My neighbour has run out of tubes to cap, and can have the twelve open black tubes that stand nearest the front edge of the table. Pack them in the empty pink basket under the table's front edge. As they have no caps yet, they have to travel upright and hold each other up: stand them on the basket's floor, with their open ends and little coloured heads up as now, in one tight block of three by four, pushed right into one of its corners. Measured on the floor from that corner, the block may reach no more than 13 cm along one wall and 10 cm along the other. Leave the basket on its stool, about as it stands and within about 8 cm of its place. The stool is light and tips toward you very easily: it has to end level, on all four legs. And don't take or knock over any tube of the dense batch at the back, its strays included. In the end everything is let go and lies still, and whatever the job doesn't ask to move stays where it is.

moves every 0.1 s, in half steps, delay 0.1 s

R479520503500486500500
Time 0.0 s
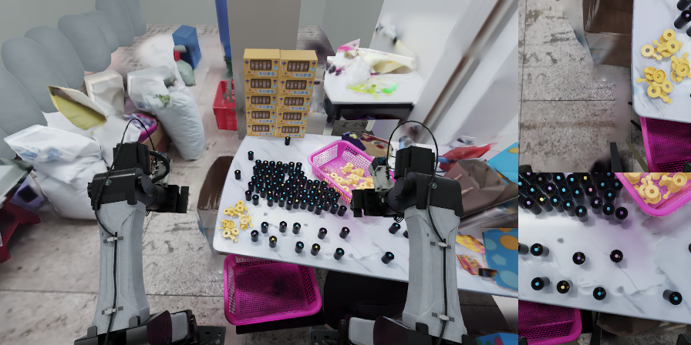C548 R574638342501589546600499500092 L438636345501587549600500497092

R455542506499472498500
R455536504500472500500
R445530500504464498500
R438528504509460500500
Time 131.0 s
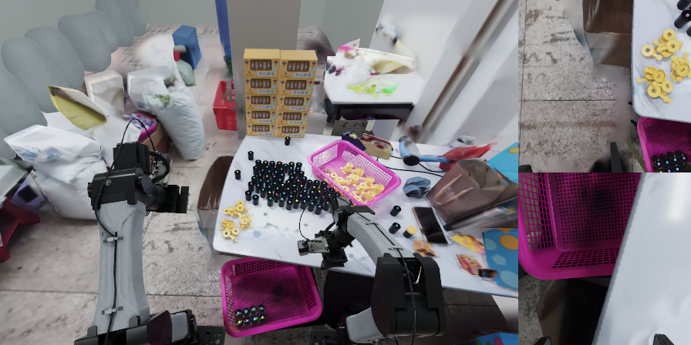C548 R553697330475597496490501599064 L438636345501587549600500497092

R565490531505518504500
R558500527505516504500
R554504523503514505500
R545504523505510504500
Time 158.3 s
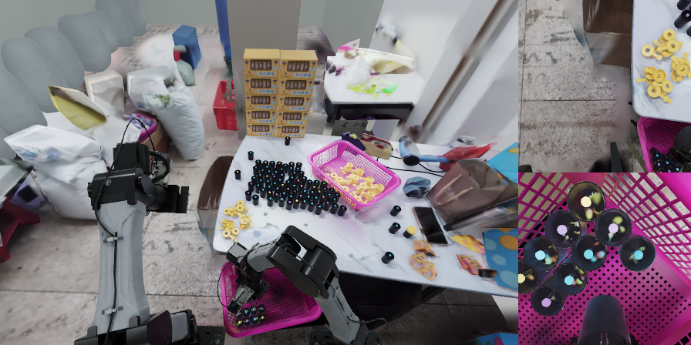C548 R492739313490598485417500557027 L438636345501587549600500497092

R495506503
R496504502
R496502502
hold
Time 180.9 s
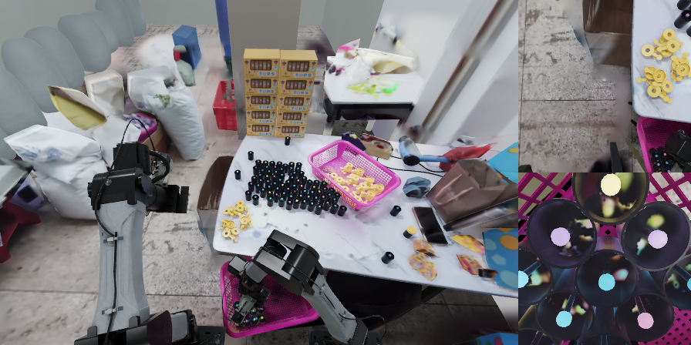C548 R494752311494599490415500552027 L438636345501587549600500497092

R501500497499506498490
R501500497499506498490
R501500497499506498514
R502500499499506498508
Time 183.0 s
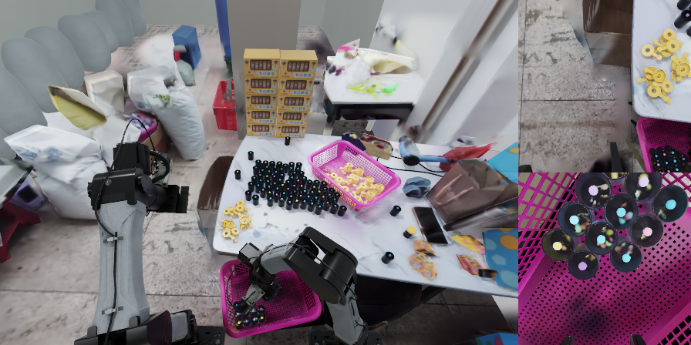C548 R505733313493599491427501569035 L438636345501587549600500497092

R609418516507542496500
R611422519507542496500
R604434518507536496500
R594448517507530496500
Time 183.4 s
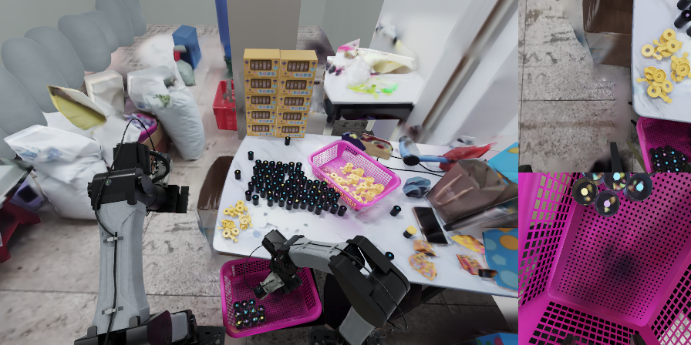C548 R521718315492599493447501585035 L438636345501587549600500497092

R585458510507524496500
R587462509506522494505
R589464508506520494505
R589466508504520495500
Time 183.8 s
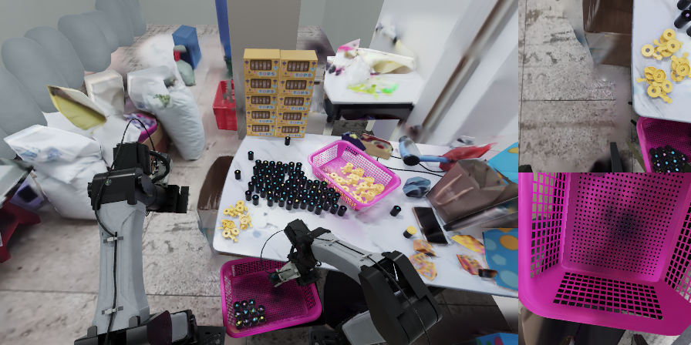C548 R534711318492600496464501593038 L438636345501587549600500497092

R587466509504518495508
R587464514506516494507
R583462518509516495500
R583458527511516496507
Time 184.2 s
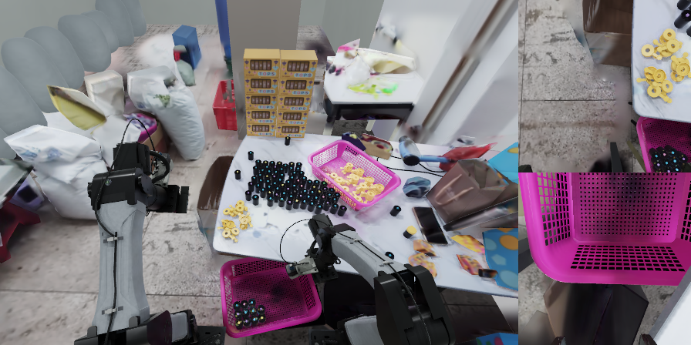C548 R548706319493600494479504598046 L438636345501587549600500497092

R586458528511516494507
R585460526511514494500
R586464524510514492507
R589466522508514493507
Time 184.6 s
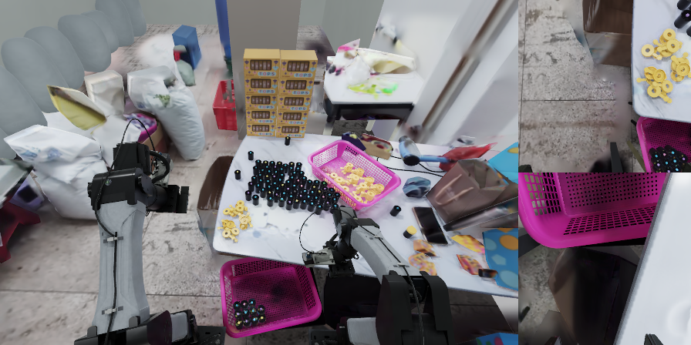C548 R561701322493600497494502600054 L438636345501587549600500497092

R590470519505514493500
R591476516502516492505
R590482515501516493505
R590482515501516493500
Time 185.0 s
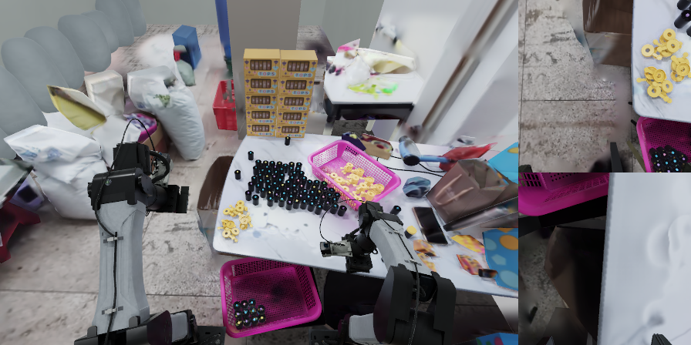C548 R575697326494600501509500600062 L438636345501587549600500497092

R592486514501516493500
R593490511501518493500
R592492509498518492500
R592496509498518492500
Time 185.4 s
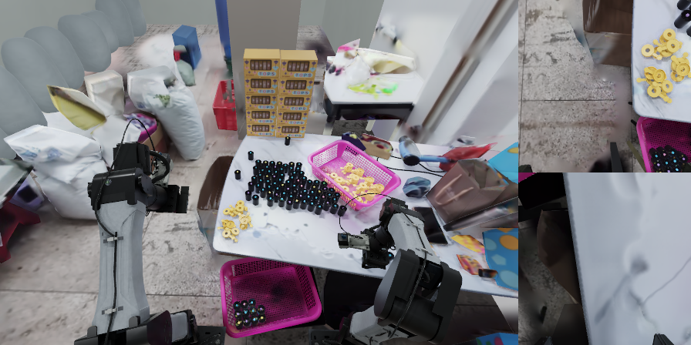C548 R589696329495600502523499597063 L438636345501587549600500497092

R592500509498518492500
R588502507497518495500
R564500504499510494500
R554502502499508494500
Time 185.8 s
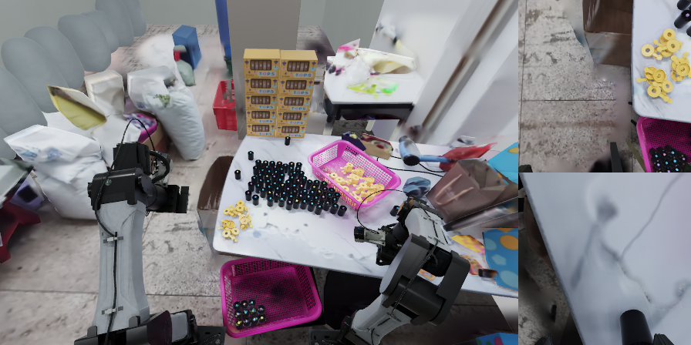C548 R602696332496600501535500594063 L438636345501587549600500497092

R551504502499508494500
R553506501499510494500
R547506499499508494500
R543504499499508494500
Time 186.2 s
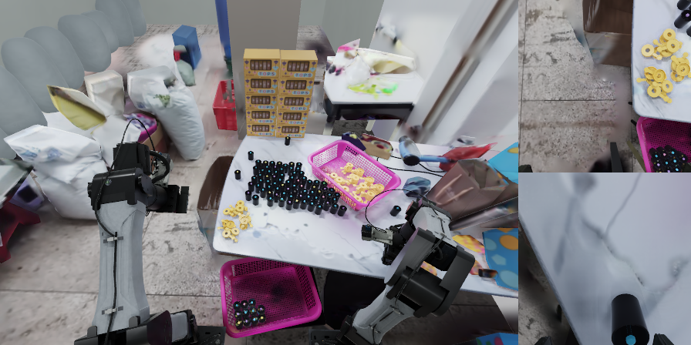C548 R608698332495600501541501591063 L438636345501587549600500497092

R539502501501506493500
R536502499499506494500
R533500498498506492500
R531498499499506494500
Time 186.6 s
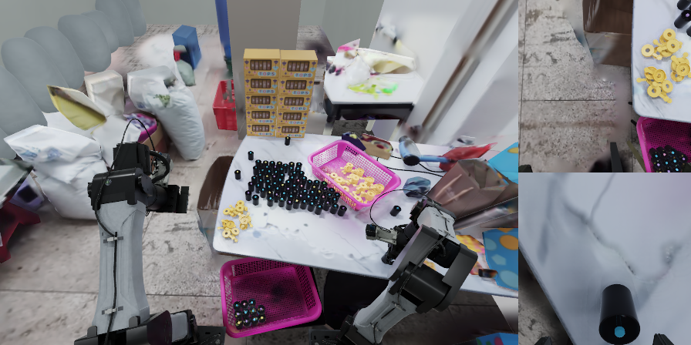C548 R612699333496600501544501590063 L438636345501587549600500497092

R529500498499506494500
R529500498499506494500
R523500496499504494500
R520498496501504493500
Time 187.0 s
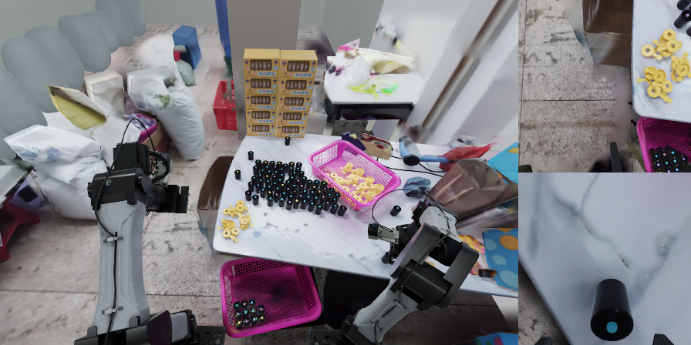C548 R614700333496600500545502589063 L438636345501587549600500497092

R520496496501502493500
R518496495499502494500
R517496493499502494500
R515496494499502494500
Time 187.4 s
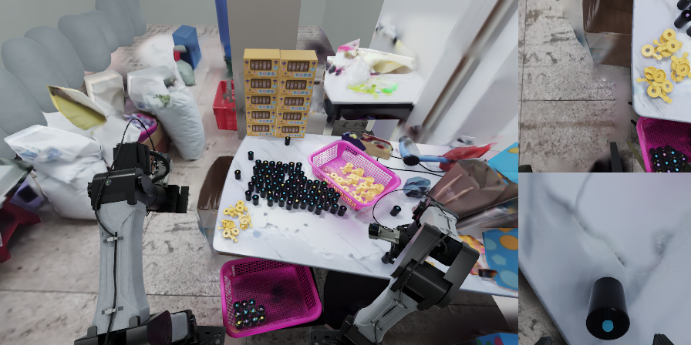C548 R615700334496600501546501589063 L438636345501587549600500497092

R513496495
R508496498
R506496499
R503496501
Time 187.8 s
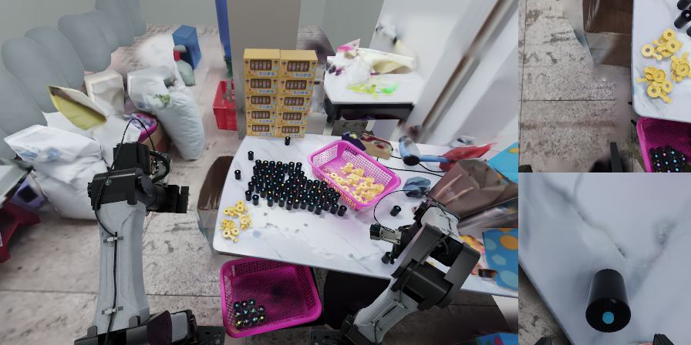C548 R616700333498600500547501589063 L438636345501587549600500497092

R503496501
R501496502
R501496502
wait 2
R495508503
R493516504
R487522501
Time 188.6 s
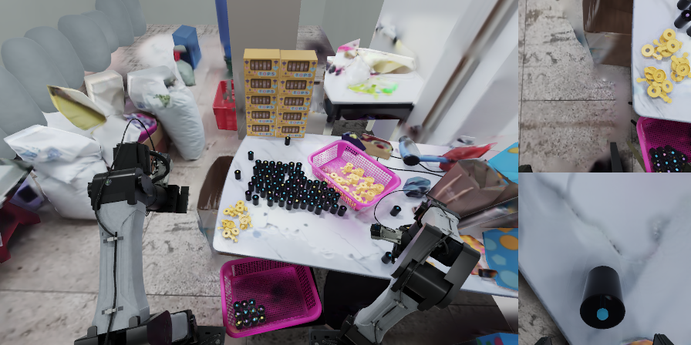C548 R617700334500600501547499588063 L438636345501587549600500497092

R480524493496500505500
R478528489494500506500
R478532489492500507500
R478536489493500508500
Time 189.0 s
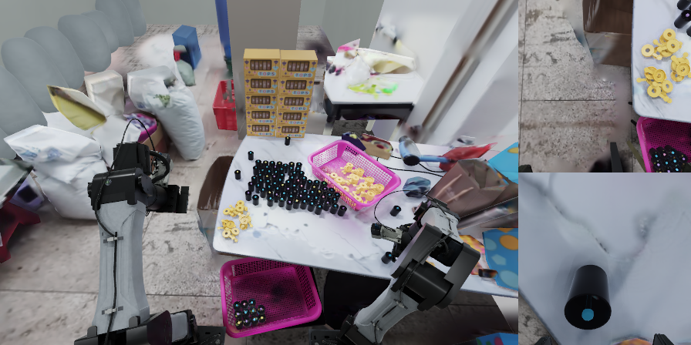C548 R618701335502600504547496588063 L438636345501587549600500497092

R478542489493500508500
R476542486491500509500
R473540485490498510500
R475534484490498510500
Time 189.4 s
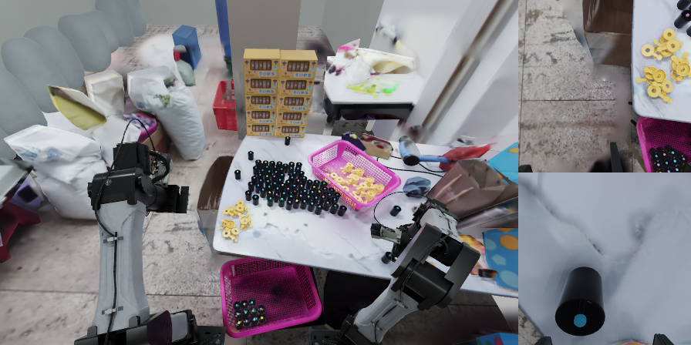C548 R619702336503600505547495588063 L438636345501587549600500497092

R476532486491498509500
R476530486491498509500
R476530486491498509500
R478524489493498508500
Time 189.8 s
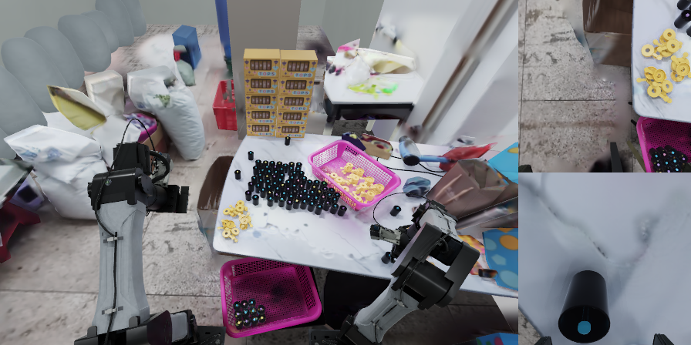C548 R618704335502600503547497588063 L438636345501587549600500497092

R485514494496500505500
R492504498
R496502500
hold
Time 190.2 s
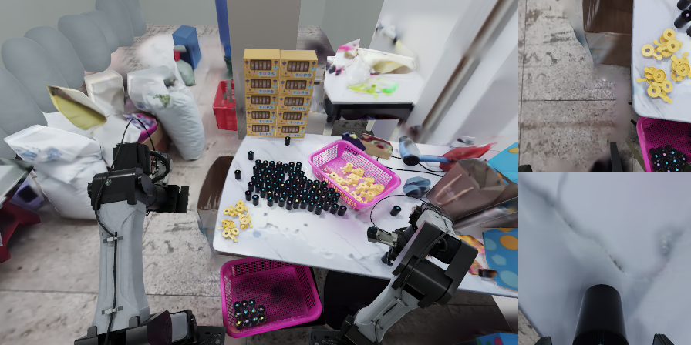C548 R616706334499600501547500588063 L438636345501587549600500497092

hold
R497502499500500500460
R497500499500500500460
R500500500500500500476
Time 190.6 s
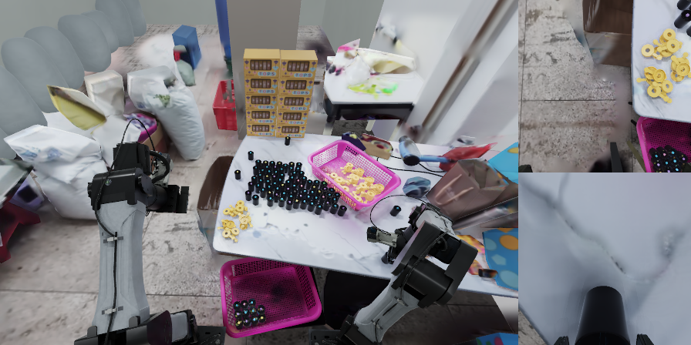C548 R616706334499600500547500588035 L438636345501587549600500497092

R501498502500500500491
R501498502500500500491
R501498502500500500491
R501478502
R501458502
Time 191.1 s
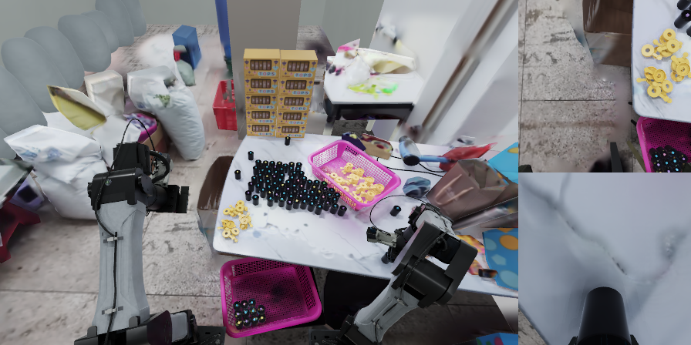C548 R616706334499600500547501588027 L438636345501587549600500497092

R479448495502490499490
R464440497509480495490
R447436490510472492490
R429444479509468495490
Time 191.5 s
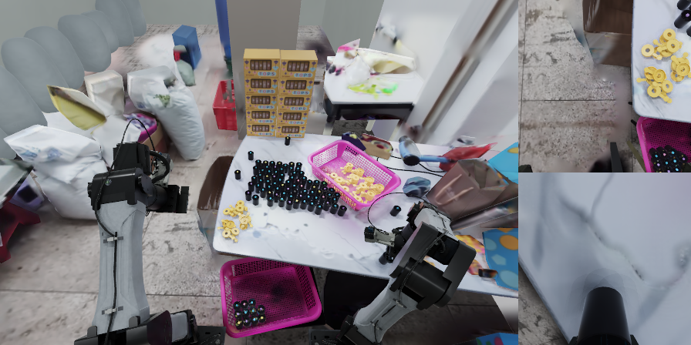C548 R611702332497600497543504590027 L438636345501587549600500497092

R423458476507466496490
R422466474505466497490
R421472477505466497490
R421476477505466497490
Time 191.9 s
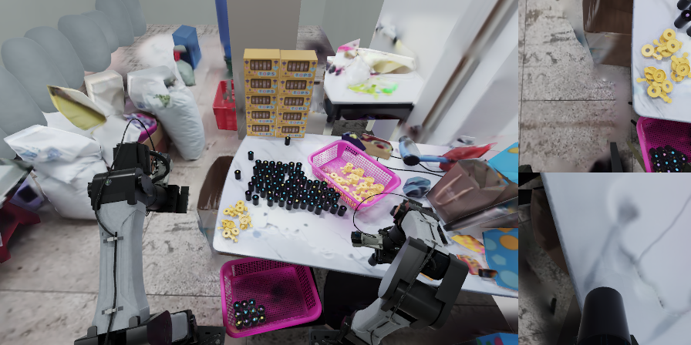C548 R598697328498600499528502596027 L438636345501587549600500497092

R421480477504468498490
R420488478504468498490
R419492481504468500490
R420496480504470500490
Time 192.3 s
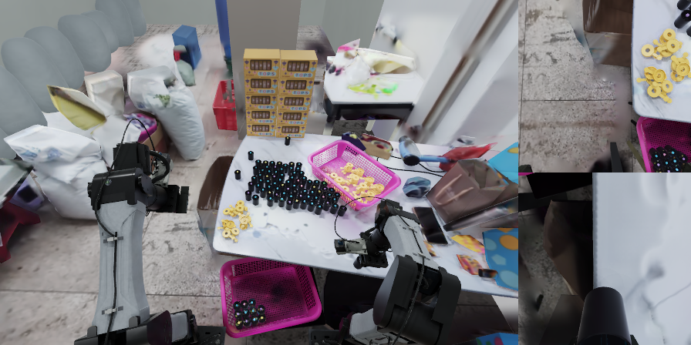C548 R584696325498600499509501600027 L438636345501587549600500497092

R422500483504474500490
R421504484504474500490
R422508486504476500490
R423512488506478499490
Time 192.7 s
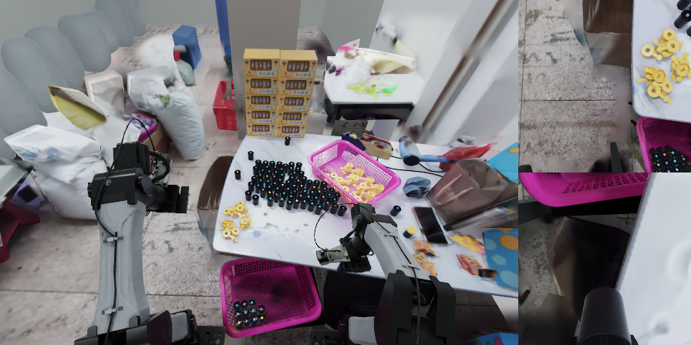C548 R569697322498600497490503599027 L438636345501587549600500497092

R423516492507478501490
R424516491505480502490
R427520492504480500490
R425524493504480500490
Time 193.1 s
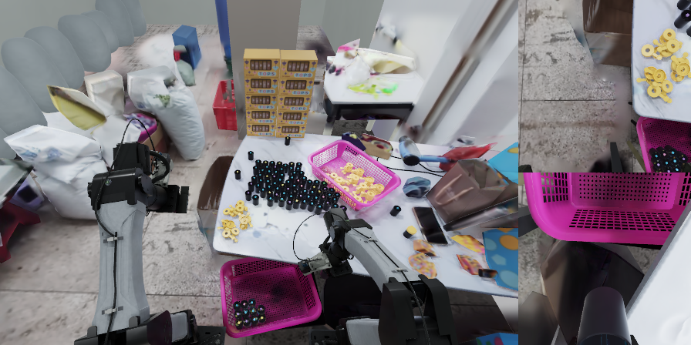C548 R556701321499600498473502596027 L438636345501587549600500497092

R429528491503480501490
R431536490500480500490
R432540489500478500490
R432540489497478499490
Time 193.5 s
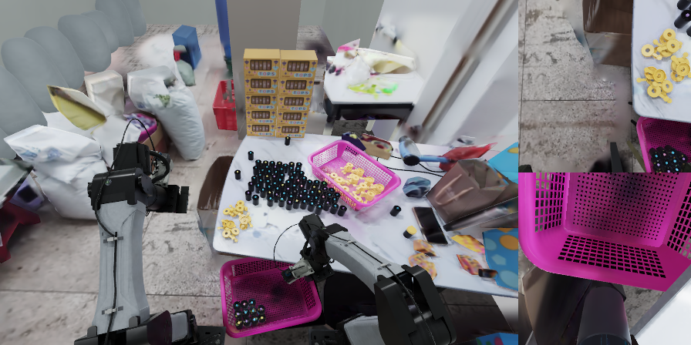C548 R542707320499600500458499591027 L438636345501587549600500497092

R434542488497478499490
R434544493500478500490
R436544492500476500490
R440548490500476500490
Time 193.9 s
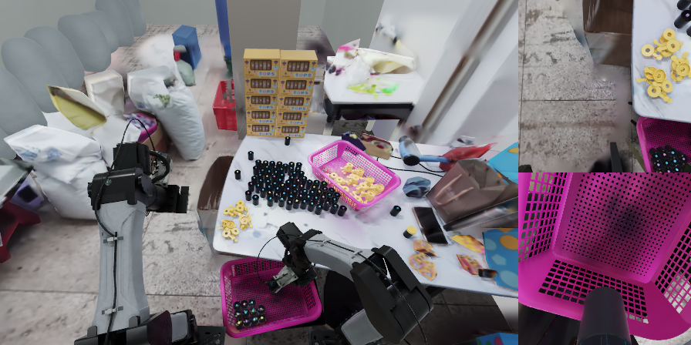C548 R530715319499600500444500583027 L438636345501587549600500497092

R439550492500476500490
R439548497500476500490
R440548499500474500490
R433544507504474503490
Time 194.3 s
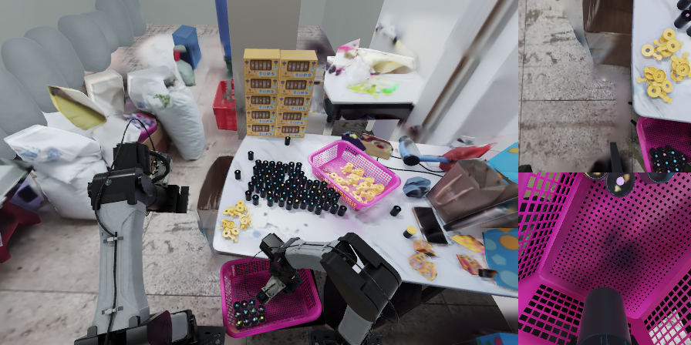C548 R521725316501600497433503574027 L438636345501587549600500497092

R434538513506474506490
R449526514505478504490
R458520514505480504490
R459518516506482506490
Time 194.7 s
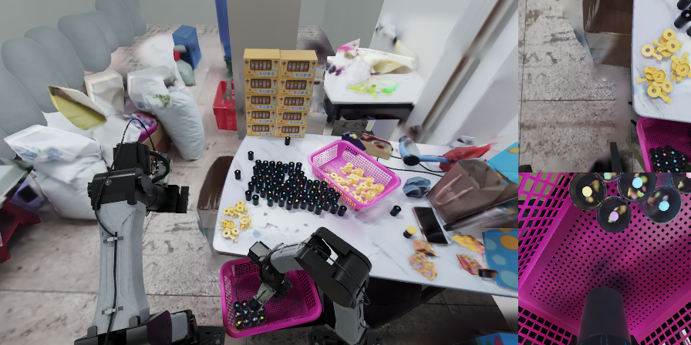C548 R514733315502600497425503566027 L438636345501587549600500497092

R460516515506482506490
R465514515503484505490
R467510516503486505490
R467506516505488504490
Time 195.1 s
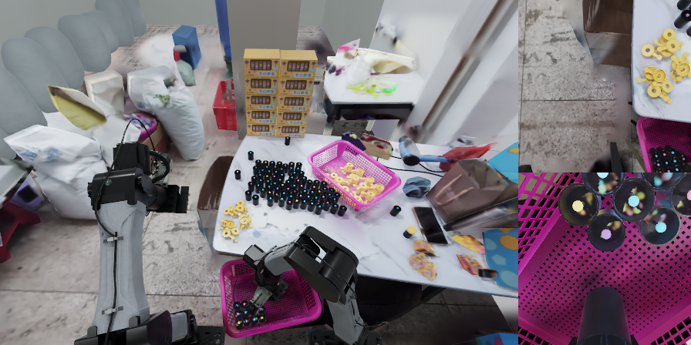C548 R511737315502600497421503561027 L438636345501587549600500497092

R469504515505488504490
R469504515506488506490
R470506516506488506490
R474504514503490505490
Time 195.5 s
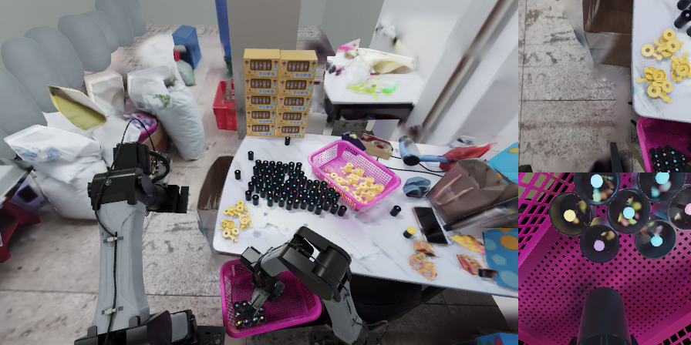C548 R508740314502600497419503558027 L438636345501587549600500497092

R477498517503492505490
R479494516505494504490
R479492516506494506490
R481492515506494506490
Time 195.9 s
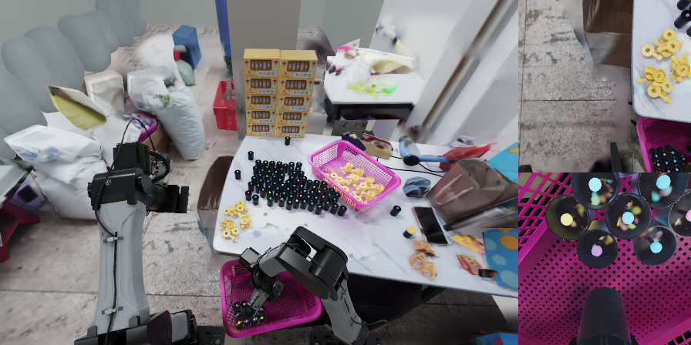C548 R508741314502600497418503557027 L438636345501587549600500497092

R482492517503494505490
R485494515503496505490
R491496509
hold
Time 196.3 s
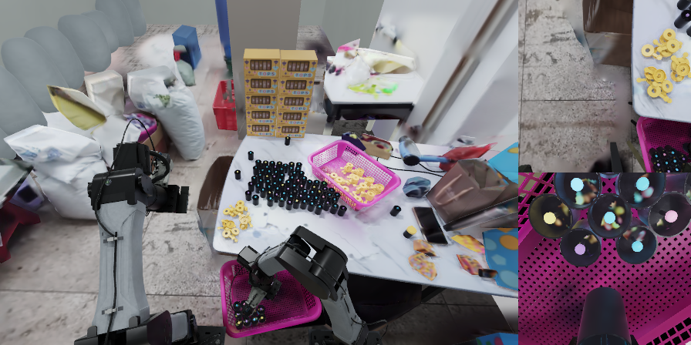C548 R505740316500600499416500555027 L438636345501587549600500497092

hold
hold
R497518495
R494538489
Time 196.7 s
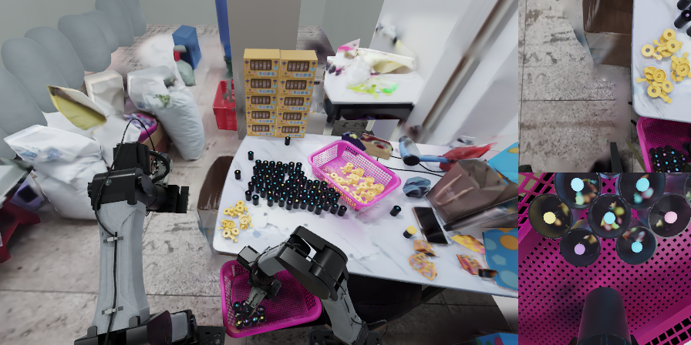C548 R505740316499600500416499554027 L438636345501587549600500497092

R501554486
R510554481496502493490
R511542483496502493490
R508532486497504495490
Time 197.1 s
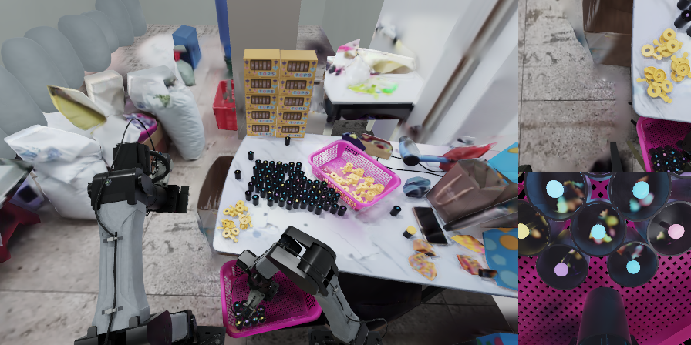C548 R503747316498600500415498553027 L438636345501587549600500497092

R505528488
R503522489
R499516485
R494508485
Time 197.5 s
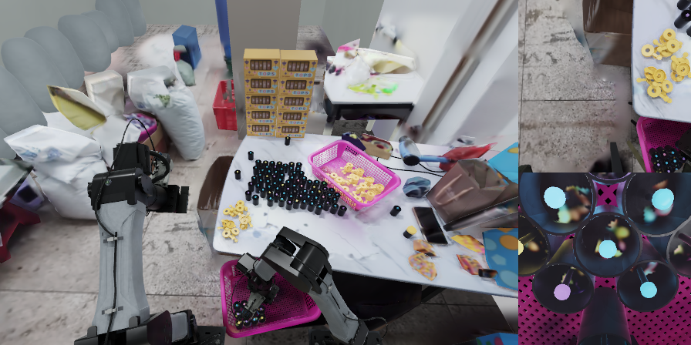C548 R504751315499600499415500553027 L438636345501587549600500497092

R492506486
R490504490
R488504491
R491504491
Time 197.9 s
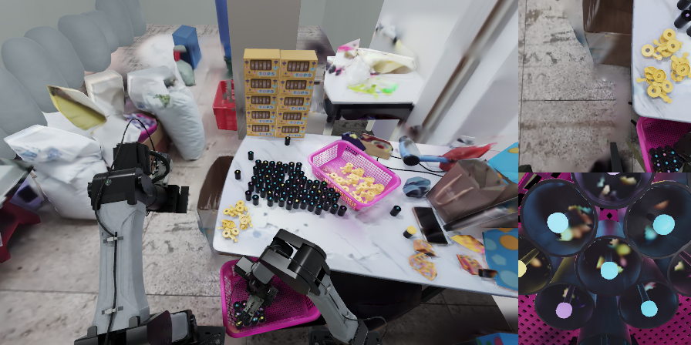C548 R502752313499600499415500552027 L438636345501587549600500497092

R496504493
R502504495
R503504496
R503504496
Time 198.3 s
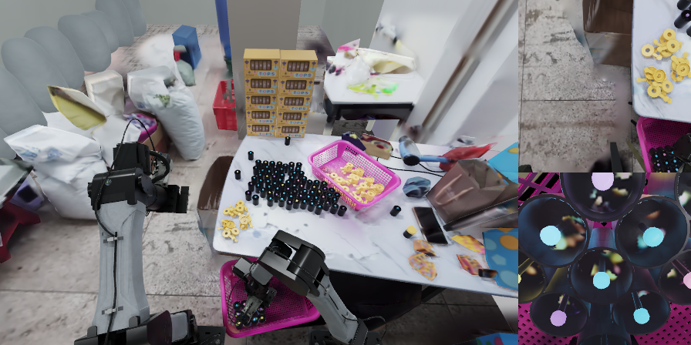C548 R501752313499600499415500553027 L438636345501587549600500497092

R501502497
hold
hold
hold
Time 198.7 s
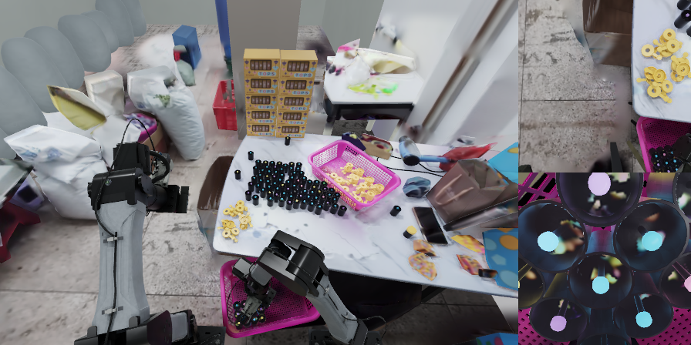C548 R501752312499600499416500555027 L438636345501587549600500497092

hold
R501500502500498500514
R501500502500498500509
hold
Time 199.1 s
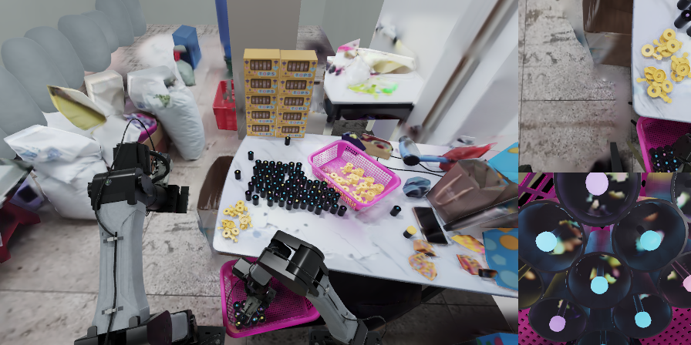C548 R501752313499600499416500555034 L438636345501587549600500497092

hold
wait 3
R505500504
R507500508
R508500511
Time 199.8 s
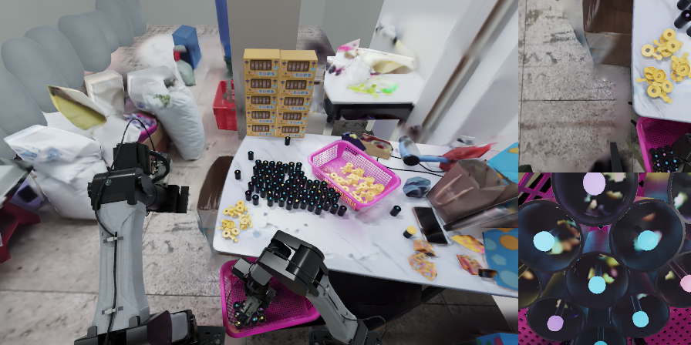C548 R501752313499600499416500554036 L438636345501587549600500497092

R513500516
R515498519
R516498521
R514496517
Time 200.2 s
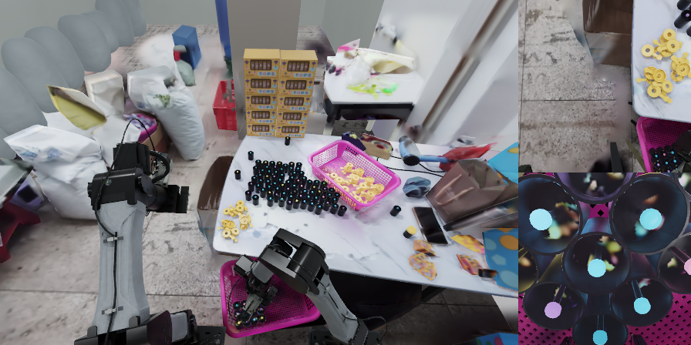C548 R502752315499600499416500554036 L438636345501587549600500497092

R510494515
R506486511
R502478508
R499438510
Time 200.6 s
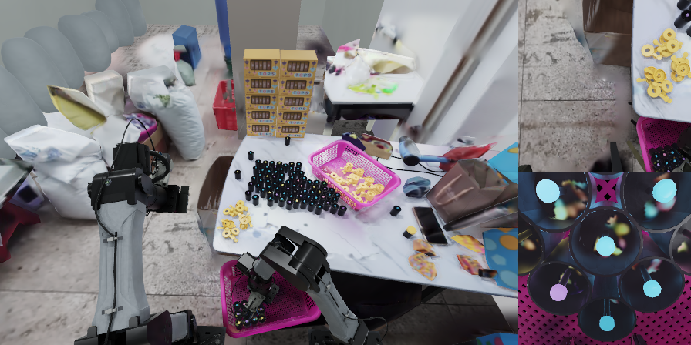C548 R504752315501600498416502554036 L438636345501587549600500497092

R493398513505500504500
R472366495497502520520
R458358473487502530520
R463390461481502528518
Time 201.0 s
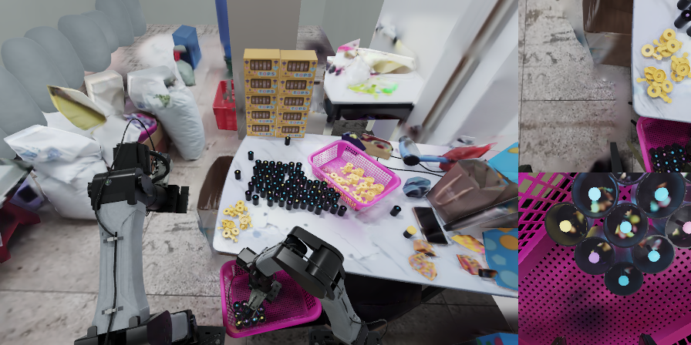C548 R506738313502600494416505554050 L438636345501587549600500497092

R467420461482502526509
R473452476487502518500
R479468486493502513500
R483476493497502511500
